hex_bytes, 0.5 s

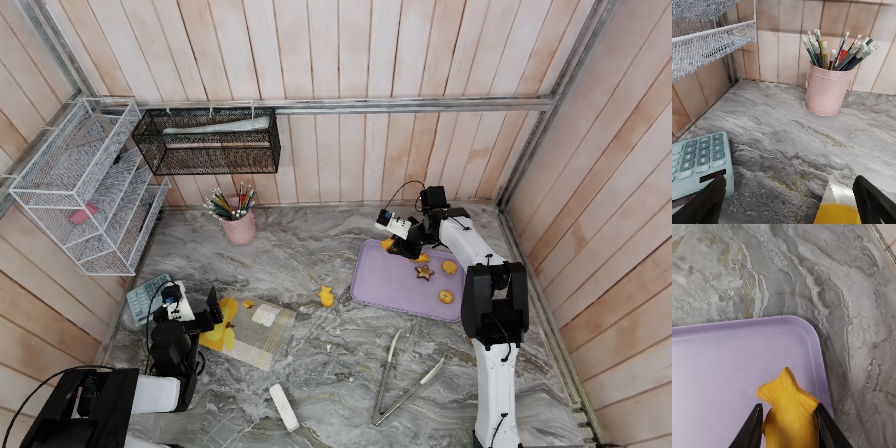R 145 820 599, -53 79 30, 38 -10 92, 36. L -363 780 423, -17 19 97, 98 -5 18, 93. Camera 894, -1 77 64, 100 2 0

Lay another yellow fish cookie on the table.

A6A6109828F783B6C2A2E800800800800800800000
